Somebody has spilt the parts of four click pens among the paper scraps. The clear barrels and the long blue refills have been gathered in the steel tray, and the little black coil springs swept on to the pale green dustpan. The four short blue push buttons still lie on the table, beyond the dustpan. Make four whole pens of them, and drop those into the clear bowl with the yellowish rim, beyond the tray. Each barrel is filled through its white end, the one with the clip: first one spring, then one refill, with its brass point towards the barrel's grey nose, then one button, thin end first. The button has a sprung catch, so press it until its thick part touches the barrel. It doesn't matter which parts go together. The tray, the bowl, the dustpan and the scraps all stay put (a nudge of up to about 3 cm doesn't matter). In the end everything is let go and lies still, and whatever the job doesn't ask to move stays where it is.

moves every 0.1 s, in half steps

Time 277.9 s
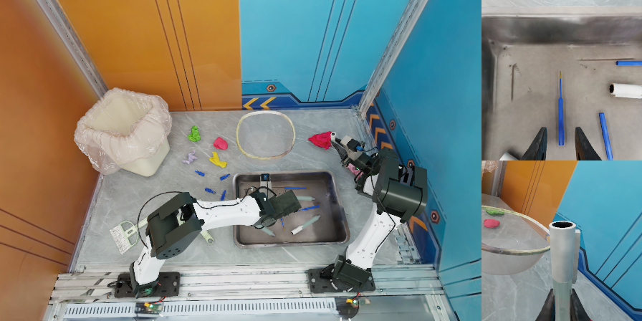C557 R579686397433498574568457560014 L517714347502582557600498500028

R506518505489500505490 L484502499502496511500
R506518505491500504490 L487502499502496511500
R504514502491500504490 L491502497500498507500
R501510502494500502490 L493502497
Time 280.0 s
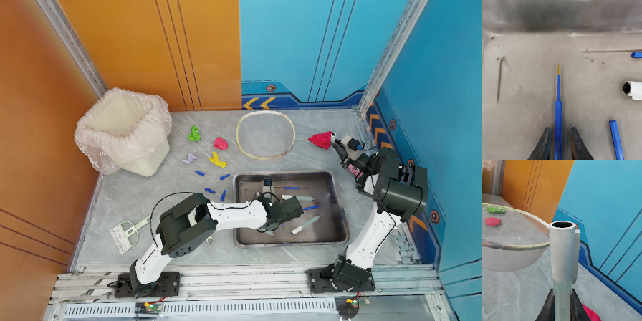C557 R580689397433501574568462562014 L518722347497581558600502502020

L496518498
L497514499
L496512498
L496512498
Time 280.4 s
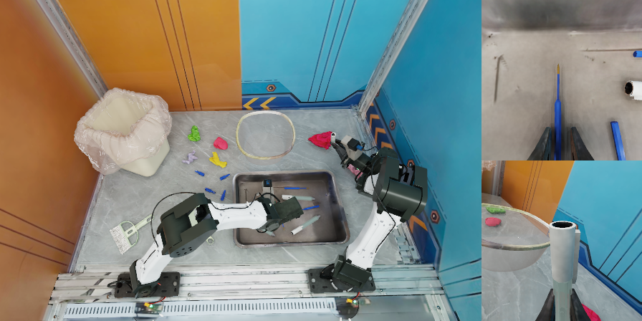C557 R580689397433501574568462562014 L518723347497581558600502502020

L494510499
L497506499
hold
hold
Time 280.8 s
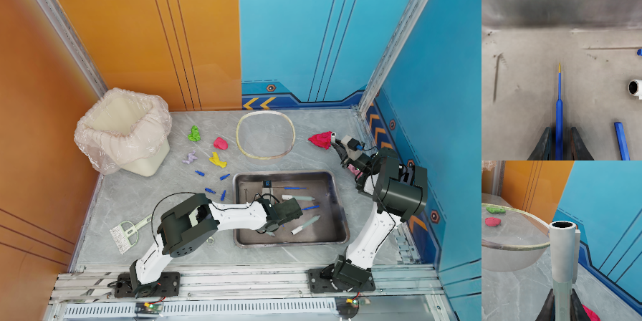C557 R580689397433501574568461562014 L517724347497581558600502502020

hold
L499502498498500501481
L499502498498500501481
L499502498497500499494
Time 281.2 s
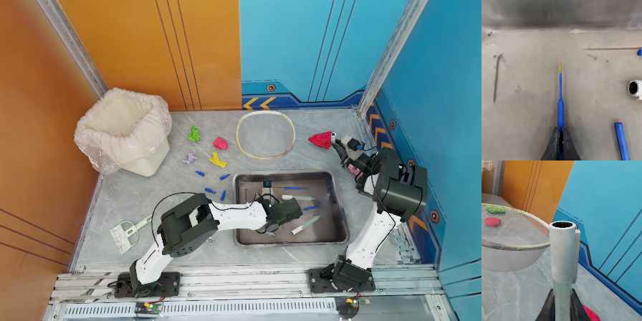C557 R580689397433501574568461562014 L517724347497581559600502502005

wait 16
R472486502507494495490 L501484497
R445474504513486494490 L499464498
R424462506518480490490 L500446500
R433462505518484490490 L503446501
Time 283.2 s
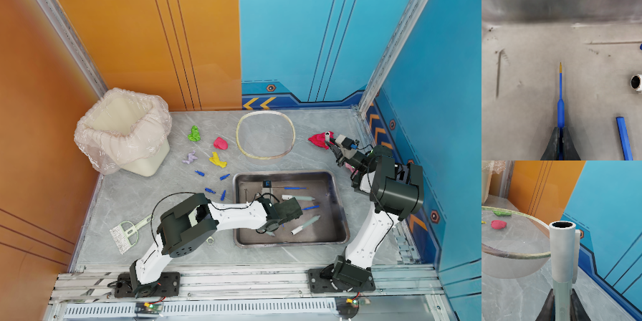C557 R573687398428500570563458565014 L517724345496583555600504501005

R434460499519484489490 L504428509499498491496
R431456494519484489490 L506406520497494485496
R418452493524480489490 L507386527495492479496
R433458495519484492490 L507394532501490480496
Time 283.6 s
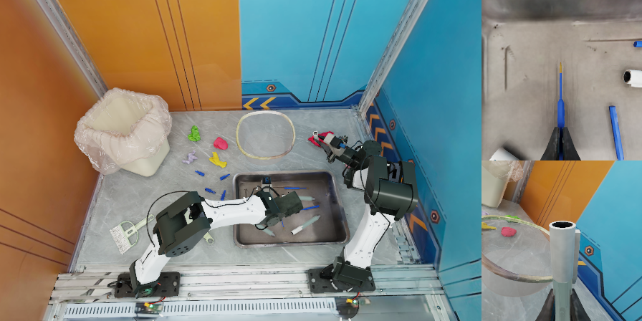C557 R562683398422498562554449567014 L517718344498588548600501502005

R433464490517484493490 L500394532499490477496
R429468486517482493490 L495400525494490477496
R417464482520480491490 L492394527492490474496
R431466484519482492490 L498402528496490476496
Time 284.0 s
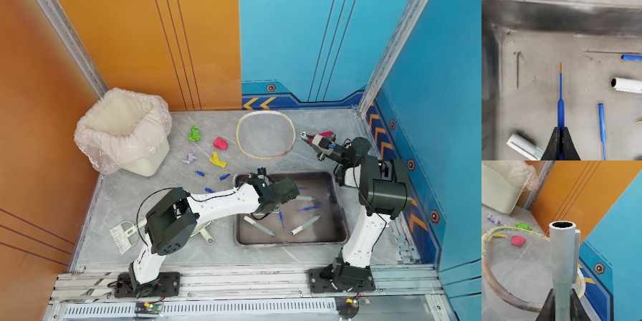C557 R550681397416497554546443569014 L515709346503592540600493507005

R430468480517482493490 L495398525497492475496
R429474478515482494490 L492400520495492475496
R417478472515480494490 L486394519491490472496
R431480477512484496490 L490402521496490476496
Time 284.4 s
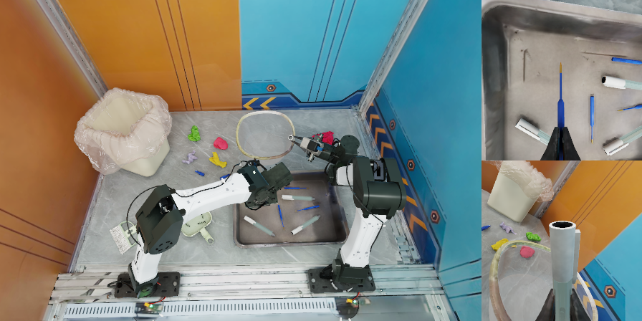C557 R539679393410496544537438569014 L513701346510595531598485512005

R433482473512484496490 L491400518496490476496
R434486470512484496490 L485402510493492476496
R422488464514480495490 L480396509490492475496
R435488469511484498490 L482404512497492478496
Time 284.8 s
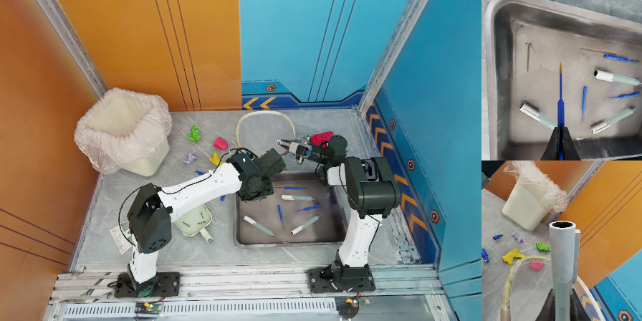C557 R527679389406496535529434570014 L511693346517596521596479517005

R438494467509484496490 L482402510497492475496
R439500464508484497490 L481404504493492476496
R428506455508480497490 L475400503489490474496
R440508462503484498490 L480408509497492478496
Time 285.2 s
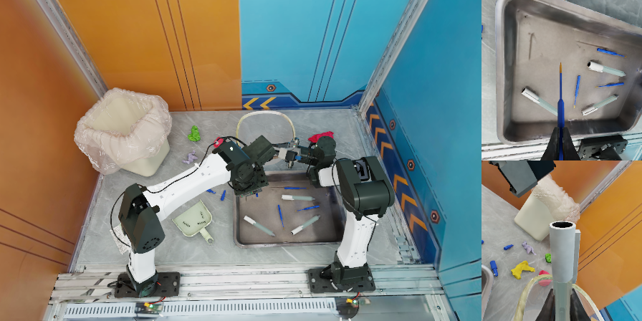C557 R517679384403496525521431569014 L508685345525596512593472524005

R444516458502484496490 L477410501496492476496
R445526455499484496490 L477410494493492476496
R437536447499482496490 L471404493490490475496
R448536453495484496490 L478412500497492478496
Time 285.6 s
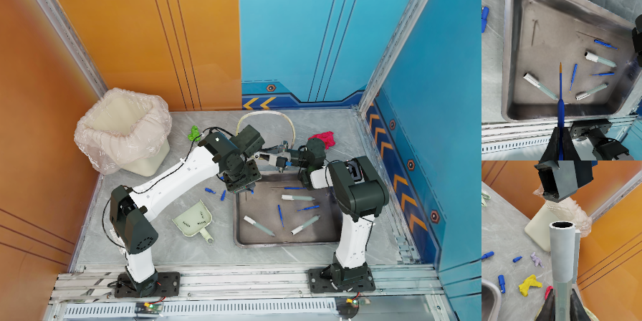C557 R508680378401496516513428568014 L504677343533594504590468530005

R453546452492486496490 L477414494497492478496
R462550456491488494490 L476420490494494477496
R462552456491488494490 L475420493494492477496
R463548457491488494490 L478422496496492481496
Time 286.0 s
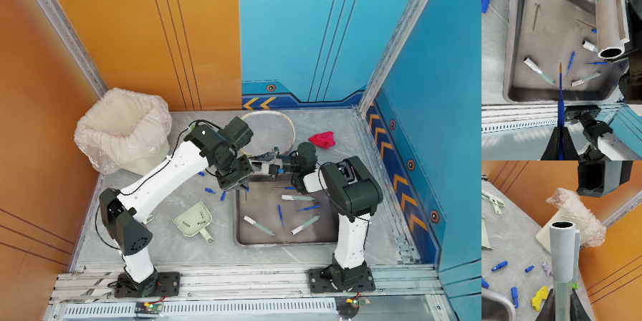C557 R501683372400498508507427568014 L501670340540592497586464537005

R473544468491492494490 L484430499500494483496
R487536477491496494490 L483438500500494483496
R495532486489498495490 L481444504499494481496
R499530488489500495490 L478444508499494481496
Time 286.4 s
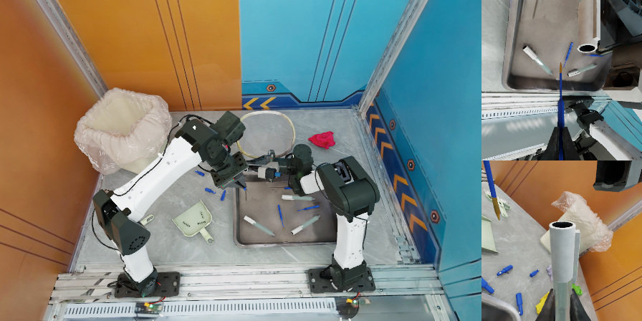C557 R499684370400498506505427568014 L499666339545589491583462542005

R499530488488500496490 L484450509504496485496
R499530488488500496490 L492460513509498489496
R498530489488500496490 L497468517513500491496
R497524492491500497490 L498474521514500493496
